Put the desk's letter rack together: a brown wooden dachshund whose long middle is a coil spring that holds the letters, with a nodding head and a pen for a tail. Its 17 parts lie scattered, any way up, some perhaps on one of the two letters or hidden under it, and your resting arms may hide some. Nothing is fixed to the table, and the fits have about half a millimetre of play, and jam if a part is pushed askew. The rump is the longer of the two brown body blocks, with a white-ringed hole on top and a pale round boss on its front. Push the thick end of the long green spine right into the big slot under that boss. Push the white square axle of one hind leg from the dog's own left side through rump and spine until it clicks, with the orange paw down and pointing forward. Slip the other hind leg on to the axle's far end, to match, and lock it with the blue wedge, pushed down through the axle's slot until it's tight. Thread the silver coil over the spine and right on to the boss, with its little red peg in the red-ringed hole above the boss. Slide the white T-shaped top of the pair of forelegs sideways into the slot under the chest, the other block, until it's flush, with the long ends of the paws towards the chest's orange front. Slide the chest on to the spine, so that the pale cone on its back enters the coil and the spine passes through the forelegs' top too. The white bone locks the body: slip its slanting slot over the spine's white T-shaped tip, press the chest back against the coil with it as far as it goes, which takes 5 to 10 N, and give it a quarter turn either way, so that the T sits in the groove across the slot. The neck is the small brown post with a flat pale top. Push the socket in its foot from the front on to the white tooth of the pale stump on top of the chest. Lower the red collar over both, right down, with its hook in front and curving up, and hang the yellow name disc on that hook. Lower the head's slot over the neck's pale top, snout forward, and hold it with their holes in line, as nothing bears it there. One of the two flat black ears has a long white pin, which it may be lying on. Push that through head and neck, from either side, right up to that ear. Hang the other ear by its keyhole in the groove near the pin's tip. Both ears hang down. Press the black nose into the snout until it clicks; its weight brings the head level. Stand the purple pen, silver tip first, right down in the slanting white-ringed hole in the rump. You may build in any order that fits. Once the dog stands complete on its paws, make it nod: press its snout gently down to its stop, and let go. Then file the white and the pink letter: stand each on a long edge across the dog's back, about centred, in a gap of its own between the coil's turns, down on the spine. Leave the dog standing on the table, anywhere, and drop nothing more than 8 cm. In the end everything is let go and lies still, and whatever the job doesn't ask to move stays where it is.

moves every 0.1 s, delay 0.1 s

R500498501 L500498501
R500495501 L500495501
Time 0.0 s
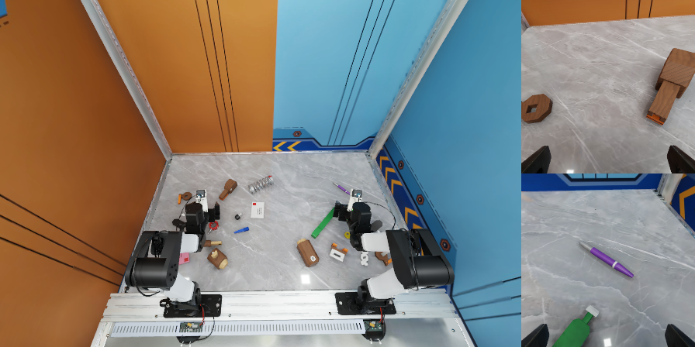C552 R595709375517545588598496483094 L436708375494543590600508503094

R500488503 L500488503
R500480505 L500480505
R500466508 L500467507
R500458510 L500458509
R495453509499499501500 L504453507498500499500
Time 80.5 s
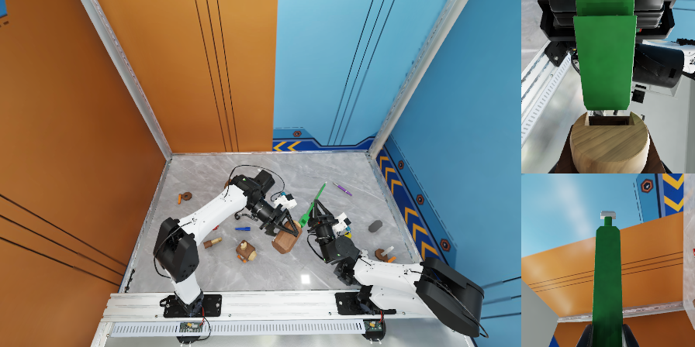C552 R547666351483487598467594507024 L524660316576532444533406491052

R504500498500503501490
R504500499
R503500499
R503500499
R503500499
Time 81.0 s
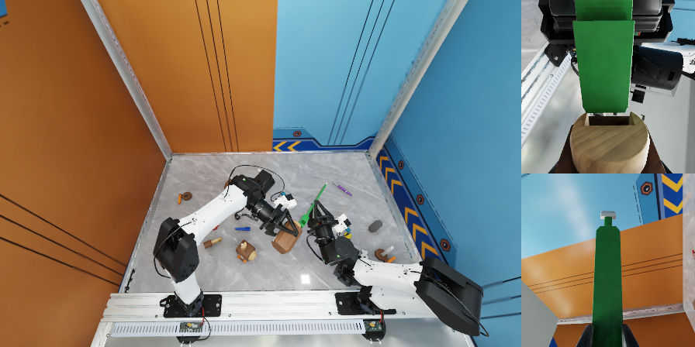C552 R547666351485487598467594507024 L524660316576532444533406491052

R502500499
hold
hold
hold
hold
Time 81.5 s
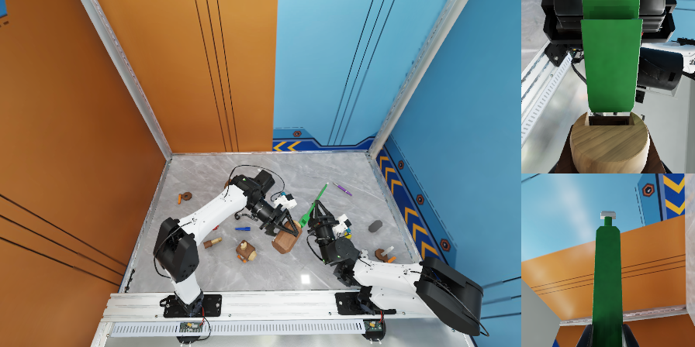C552 R548665350486486598465593508024 L524660316576532444533406491052

R500502500
R500502500
hold
R500501499
R499502499
R499502499499501500490
R499502499
hold
R500501499
hold
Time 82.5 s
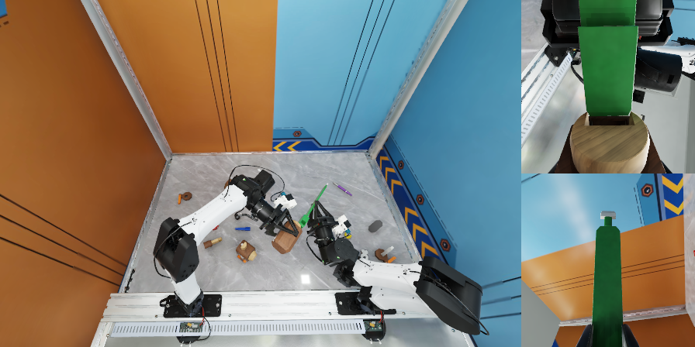C552 R547665350487487598466594508024 L524660316576532444533406491052

hold
R500500499
hold
R499499499
hold
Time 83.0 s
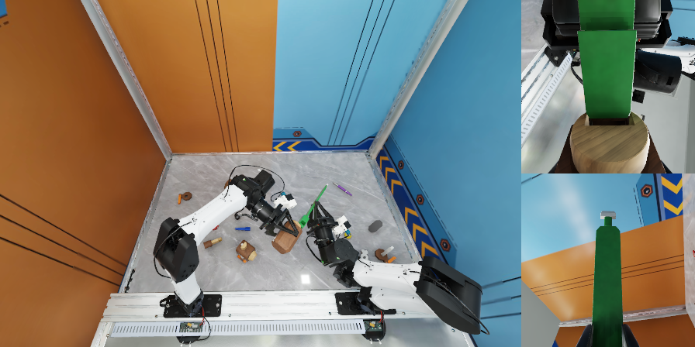C552 R547666349487487598465594508024 L524660316576532444533406491052

R499499499
hold
R499499499
R497498498 L500500501
R494497498 L500500501501499500490
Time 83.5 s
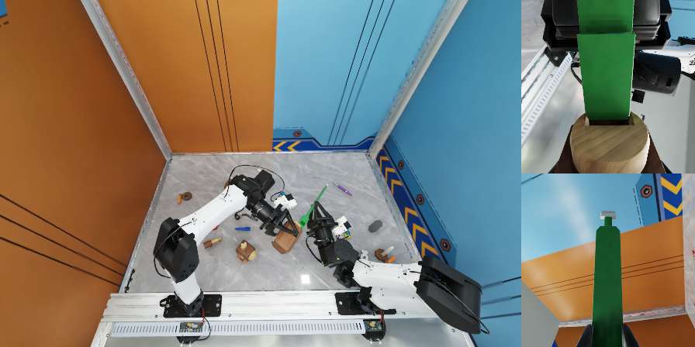C552 R547666349487487598466594508024 L524660316576532444533406491052

R492496497500498500490 L501501502
R491495497 L501502503
R490496496 L501502503
R492496496501498500490 L500502503502499500490
R494497497 L500502503
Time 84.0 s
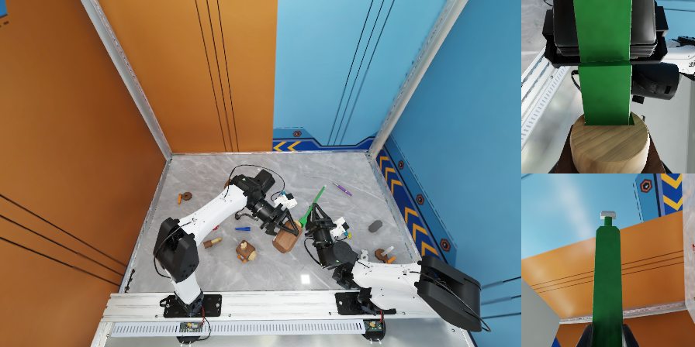C552 R544665347485487598465593507024 L525660316576532444532406490052

R495497497 L500502503
R493497495500498499490 L500503503
R492497493 L500503503
R489497490 L500503503
R489497489 L500503503
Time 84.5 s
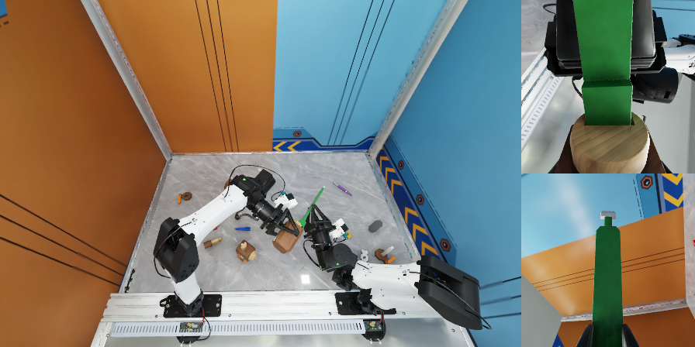C552 R543664345484487598464593507024 L525660316576532444532406489052

R490497488 L500503503
R489496488 L500502503
R486495487 L500502503
R484495487 L500502504
R485495490501497499490 L500502504
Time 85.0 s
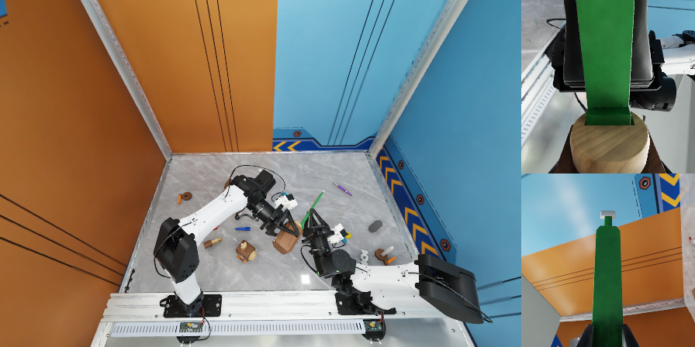C552 R541664340487488598465593507024 L525660315576533444534406490052

R487495493501496499490 L500501504
R486494493502495499490 L501502505503499498490
R483494491502494499490 L501502506504499498490
R481493490502493499490 L502503507504499498490
R479492489503491499490 L503503510505498498490
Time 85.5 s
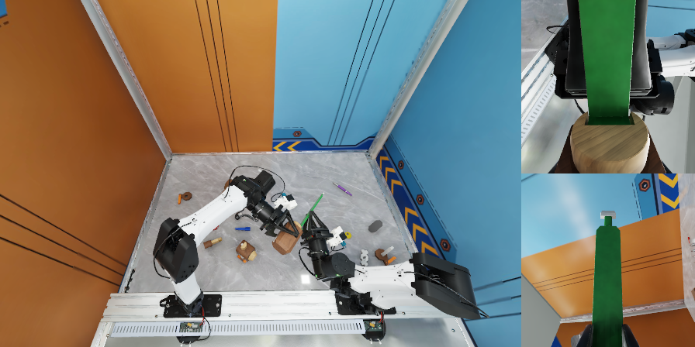C552 R541664339490488599465593508024 L524661315576533443533406491053

R478491491503491499490 L503503510505498498490
R478491492503490499490 L503503510505498498490
R482493494502492499490 L502501508504499499490
R486494495502494499490 L502500506502499499490
R487495496501495499490 L501499504
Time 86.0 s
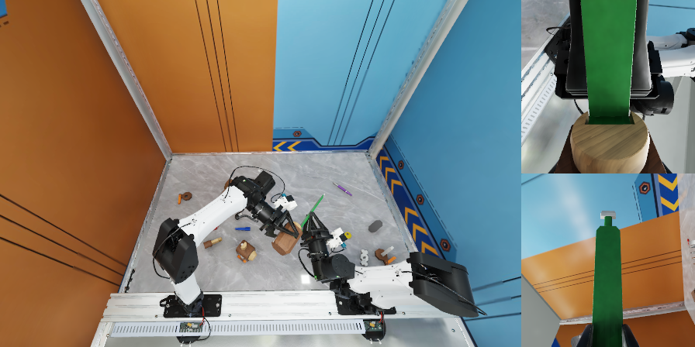C552 R541664338490488599466594508024 L524661315576532443533406491052

R489495497501496499490 L501498503501499499490
R489496497501495499490 L501499503
R489496497501495499490 L501499503
R489496497501495499490 L501499503
R489496497501495499490 L501499503
R489496497501495499490 L501499503
R489496497501495499490 L501499503
R489496497501495499490 L501499503
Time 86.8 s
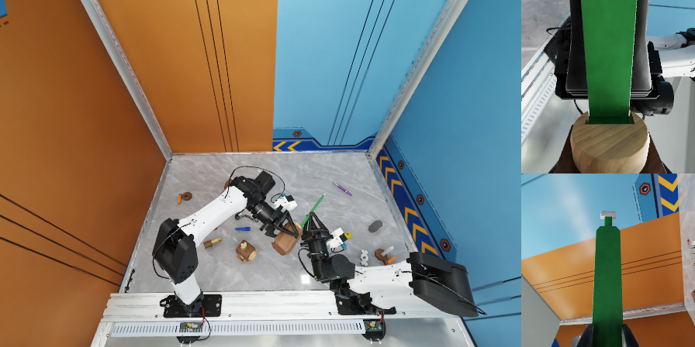C552 R541664338491488599466594508024 L524661314576532443533406491052

R489496497501495499490 L501499503
R489496497501496499490 L501500503
R490496497501496499490 L501500503
R490497497501495499490 L501500503
R490497498501495499490 L501500503
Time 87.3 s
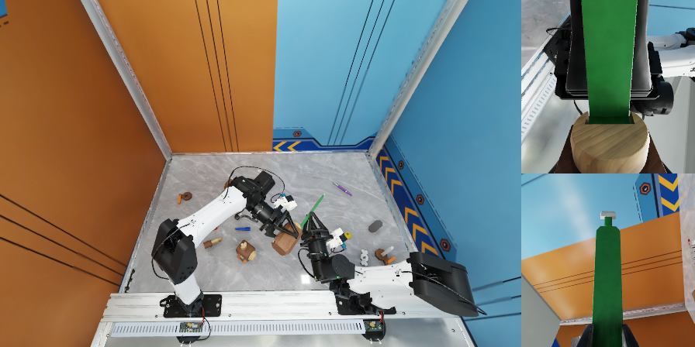C552 R541664338491488599466594508024 L524660314576532443533406491052

R490497498501495499490 L501500503
R490497498501495499490 L501500504
R490497498501495499490 L501500503
R490497498501495499490 L501500503
R490497498501495499490 L501500503
R490498498501495499490 L501501503
R490498498501495499490 L501501503
R493499500501496503490 L502502505
R495500502500497506490 L502503506503499499490
R493500502501494506490 L502503506503499499490
R490499502502491506490 L502503506503499499490
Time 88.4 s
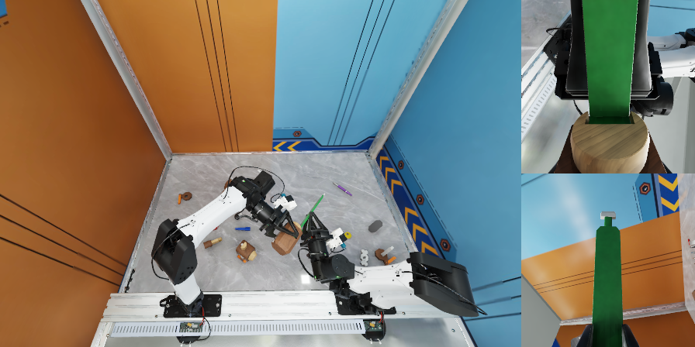C552 R541664338491488599465593508024 L524660315576532444534406492052

R489496500504491503490 L501502505503500499490
R488494497505491501490 L501502504503500499490
R490494495504493498490 L501502503503500499490
R491494494502495495490 L501502503503500499490
R490496493499496496490 L501503504503500499490
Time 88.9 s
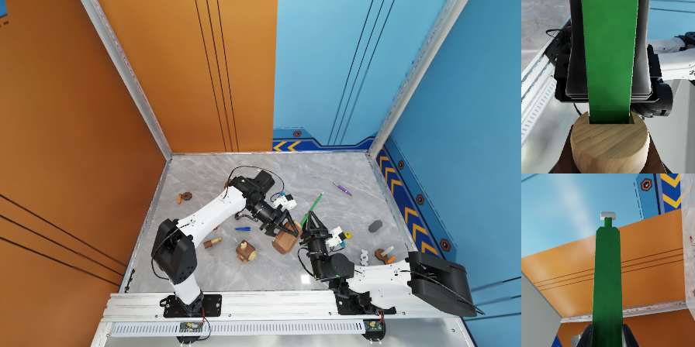C552 R540664339489487598466594509024 L524660316577532445533406491052

R492498493496498497490 L501503503
R490500494495496500490 L501504504503500500490
R486502494495493503490 L501506505504500501490
R483501495500490504490 L502508508506499501490
R480500495504488505490 L502510510508499501490
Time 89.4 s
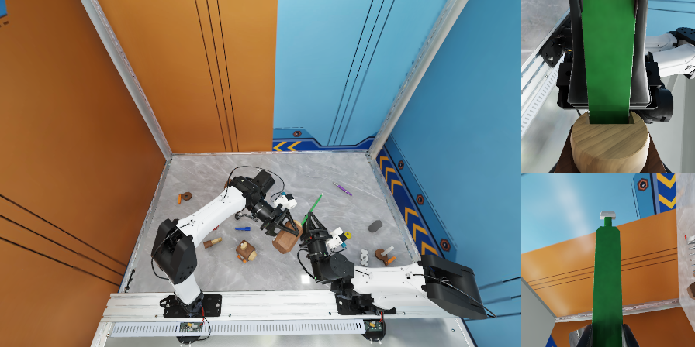C552 R539663337488491599468594505024 L525659315577530444532405494052

R482497495508489505490 L502510510509499501490
R484495495511489504490 L503509509509500500490
R482500494509491496490 L503507508508500499490
R480506493506493488490 L504505507507500498490
R485499492503494494490 L504504507506500498490
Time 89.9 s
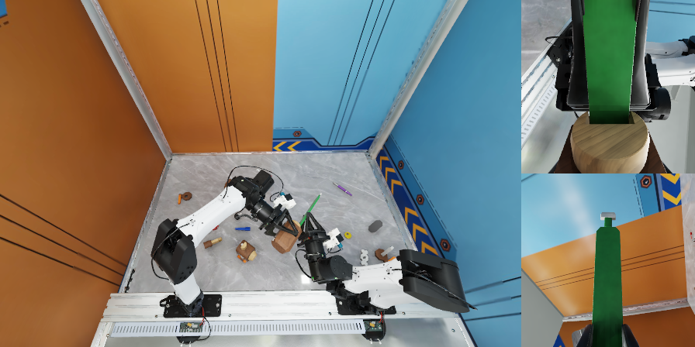C552 R538664338490486598464593510024 L524661316577533445534407491052

R489493490501494500490 L505503507505500498490
R487494492498491500490 L505502507505500498490
R485495494495488499490 L505502508505500498490
R484495495499488500490 L504503509505499499490
R484496496503489501490 L503505509506499500490
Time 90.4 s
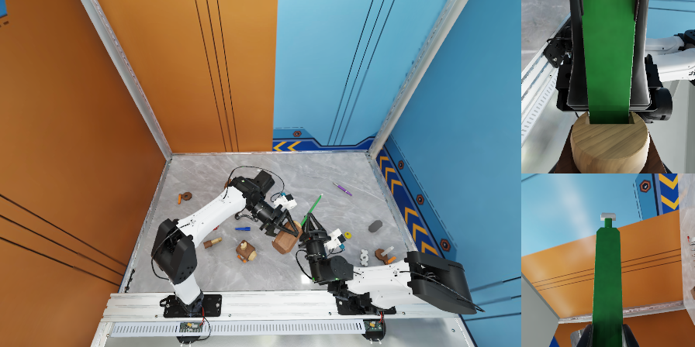C552 R539663337490489599468594507024 L525660315577530444531405492052

R487499497504492503490 L501506506505499502490
R492500498503495502490 L500504502503500502490
R496500498502496501490 L500503499
R498501499501497500490 L499502497501501501490
R498502499 L500502497
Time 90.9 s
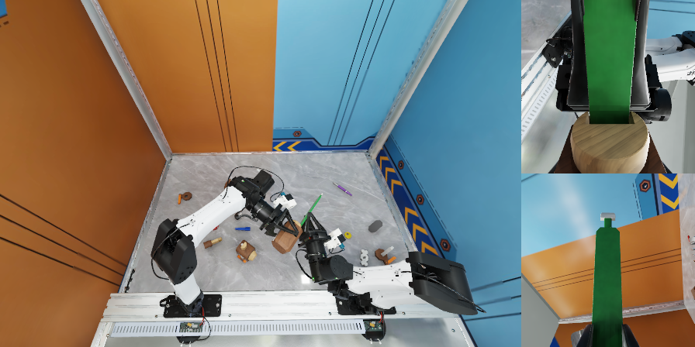C552 R539663337490488599466594508024 L524660315577531444532406492052

R498502499501497501490 L500502497
R498502499501497501490 L499502497
R498502499501497501490 L499502497
R498502499501497501490 L500502497
R498502499501497501490 L500502497
R498502499 L499502498
R498501499 L499502498
R498501500 L499501498
R498500500
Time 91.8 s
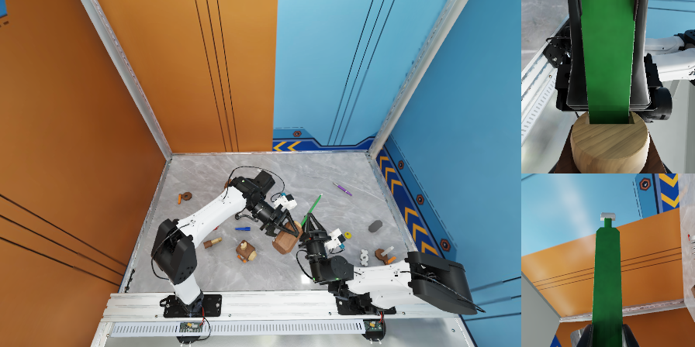C552 R539663337489488599466594508024 L525660315577532444533406491052

hold
hold
hold
hold
R499500500500500500514
R499500500500500500514
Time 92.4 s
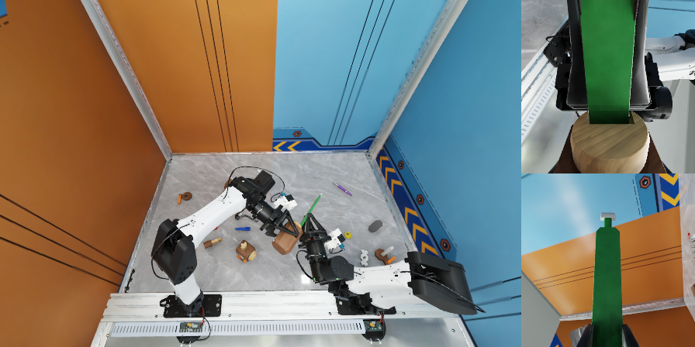C552 R539663337489488599466594508024 L524660315577532444533406491052

R499500500500500500512
R507503502499505499500 L499498497497500501490
R510504503498507499500 L499497495496501501490
R511504503498507499500 L499497495496501501490
R514503503498507499500 L500497496496500501490
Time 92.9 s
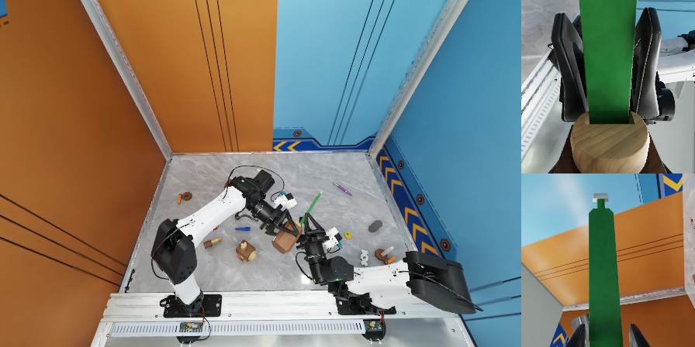C552 R536663336483486597464593507036 L524661316577534446532406487052

R516503502498506499500 L501497497496500500490
R520505499499505498500 L502497498497500500490
R525508498499503498500 L501498498
R526513500499503491500 L501498499
R525513504500503485500 L501498499
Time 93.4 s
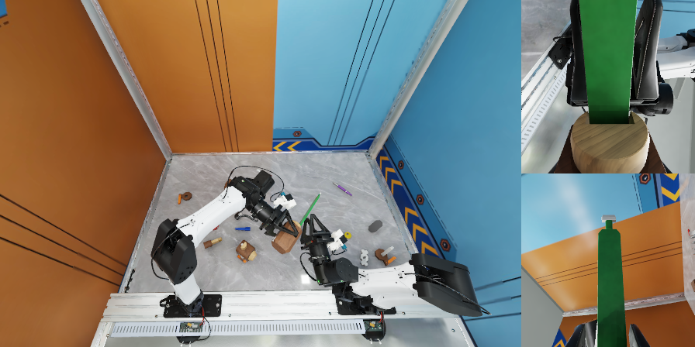C552 R543664335487487598465593508036 L524661316577534445534406489052

R516515509500501473500 L501497499
R508519513500499463500 L501498499
R501523515499496455500 L501498499
R498529516497495449500 L501498499
R497535515494493446500 L501500500
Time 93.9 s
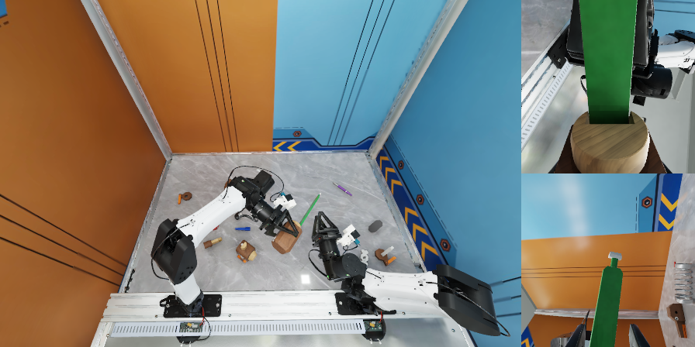C552 R549668341485490598499600510036 L524661316577533445534406491052

R499538514492492446500 L502502501500500500490
R501541511490490446500 L505511505502499506490
R503543509489489447500 L507519508503499511490
R507544506487487449506 L511533515506497520490
R510543504485486451506 L513546522509495527490
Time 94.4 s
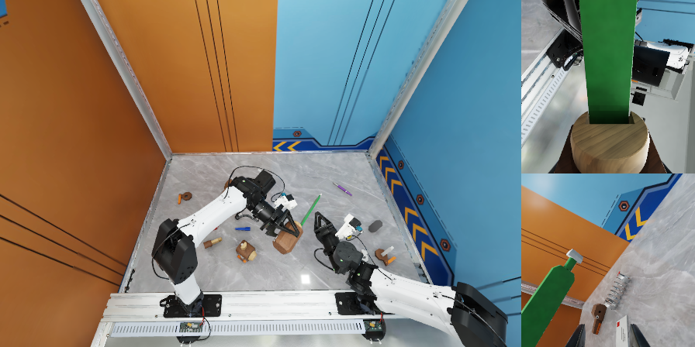C552 R553683346478513597558582502039 L526662316575536445537408490052

R515542500483485455505 L511556526511493533490
R519542496480484457500 L507560528512492535490
R525544490476484460500 L504560531514491536490
R530543485474484462500 L501560533515490536490
R535539478470486467500 L498558535517490536490
